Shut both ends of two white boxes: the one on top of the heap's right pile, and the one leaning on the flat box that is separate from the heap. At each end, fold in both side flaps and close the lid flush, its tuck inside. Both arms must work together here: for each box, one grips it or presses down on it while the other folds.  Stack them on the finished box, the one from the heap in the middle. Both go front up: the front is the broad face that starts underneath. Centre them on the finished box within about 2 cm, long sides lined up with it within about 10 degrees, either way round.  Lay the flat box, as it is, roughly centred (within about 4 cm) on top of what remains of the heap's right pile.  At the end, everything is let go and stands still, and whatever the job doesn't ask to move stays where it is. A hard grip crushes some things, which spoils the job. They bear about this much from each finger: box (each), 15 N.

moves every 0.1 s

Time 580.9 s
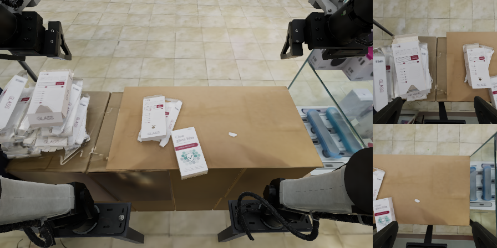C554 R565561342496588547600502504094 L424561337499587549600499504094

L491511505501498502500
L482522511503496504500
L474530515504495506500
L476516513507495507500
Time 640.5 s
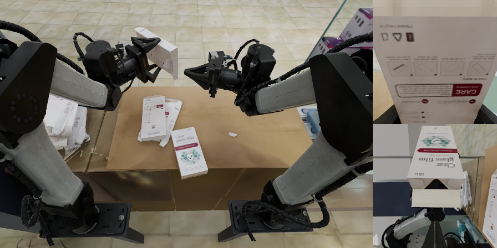C554 R499584356403500525500600498000 L480586380570498571496400501081

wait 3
R493502497499498500500 L501501500
R488504494499497500500 L502501499
R488504494499496500500 L502501499
R493504497 L504501499500501500500
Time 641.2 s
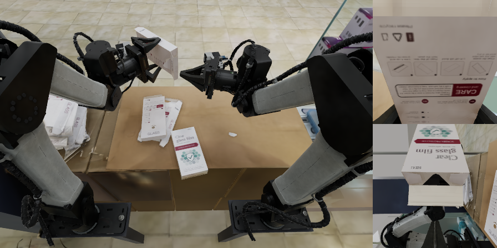C554 R496584354402500521500600498000 L480585380570498571496400501081

R497504500 L505501498
R499503501 L508501497500502500500
R501503502 L510501496
R502503503 L509501496500502500500
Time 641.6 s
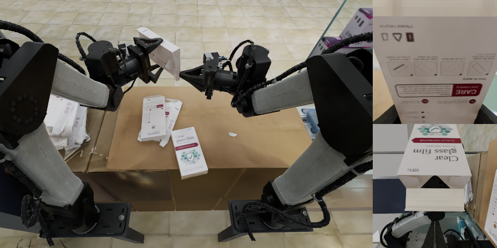C554 R495584353402500521500600498000 L482585380572498570496400501081

R502503504499501500500 L509501496500502500500
R503503504 L508501497
R503502504 L507501497500502500500
R503502504 L506501497
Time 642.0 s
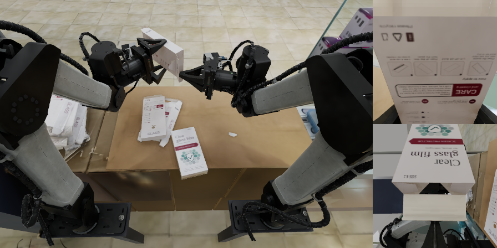C554 R495584353402500521500600498000 L484585379573498568496400501081

R502502504499501500500 L505501498
R502502504 L504502498
R502502503 L504502498
R502502504 L502501499
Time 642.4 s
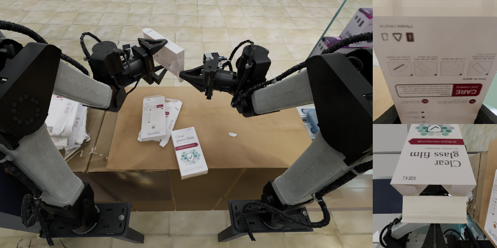C554 R495584354402500521500600498000 L485585378573498568496400501081

R502502504 L502502499
R502502503 L502501499
R502502503 L502501499
R502502502 L503501498
R502501502 L502501498
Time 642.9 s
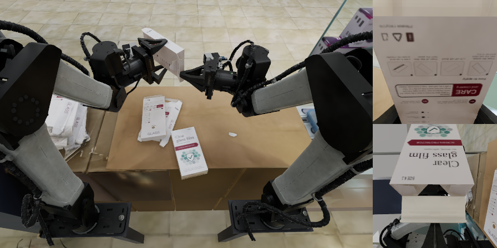C554 R496585354402500521500600497000 L485585379573498569497400501081

L502501498
L502501498
L501501498
L501501498
L501501498
L501501499
R504500503500502500500 L501502499
R507500506500503500500 L501501499
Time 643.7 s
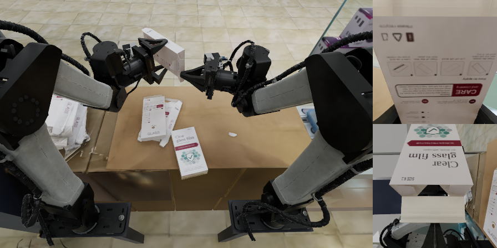C554 R496585354402500521500600497000 L485585379573498569497400501081

R510500507500504500500 L503501498500502499500
R510500507500504500500 L504501497
R509500506500504500500 L506501497
R508500506500503500500 L507501496500503499500
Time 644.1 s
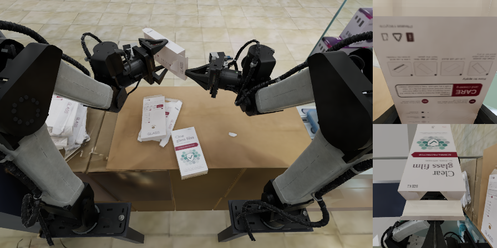C554 R500585357403500526500600497000 L486585378573498568496400500081

R507500505500503500500 L508501496500503500500
R507499505500503500500 L509501495499503500500
R507499505500503500500 L509501495500503500500
R507499505500503500500 L509501495500503500500
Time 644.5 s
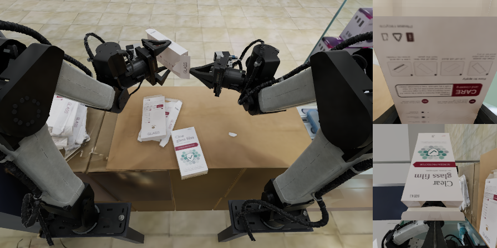C554 R503585359404501529500600497000 L488586377574498567497400501081

R506499504500503500500 L509501496500503500500
R506499504 L508501496500503500500
R505499503501502500500 L507501497
R504499503 L506501497500502499500
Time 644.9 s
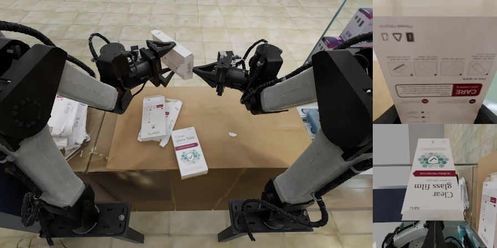C554 R505585360405501532500600497000 L492586375577498564497400501081

R503498502501502500500 L505501498500502499500
R503498501 L505500498
R502498501 L503500500
R501498500 L503501499499501500500
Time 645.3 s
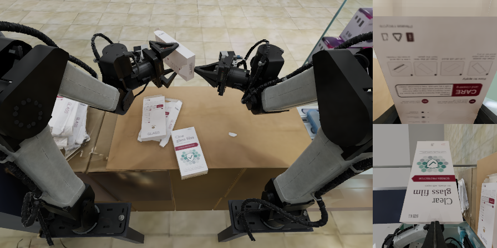C554 R506585361405501533500600497000 L494586374578498562496400501081

R500497500 L505501498
R500498500 L505501498
R500498500 L505501499
R499498499 L504501498
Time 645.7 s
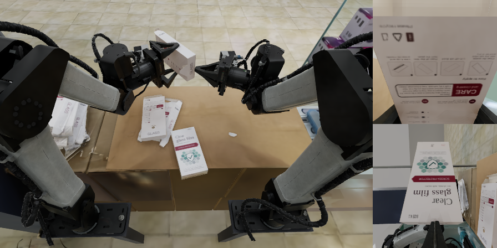C554 R506585361406501533500600497000 L494586374578498563496400501081

R499498499 L504501498
R499498499 L504501498
R499498499 L504501498
R500498499 L504501498
R500498500 L503501498
